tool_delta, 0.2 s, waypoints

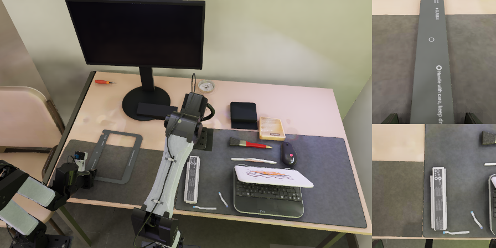R 11 771 561, 4 89 46, 99 1 -11, 92. L -407 1061 623, 15 56 82, 98 0 -19, 57. Camera 1076, 0 77 63, 100 0 0

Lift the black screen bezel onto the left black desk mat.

R500500500 L500500500500500500495
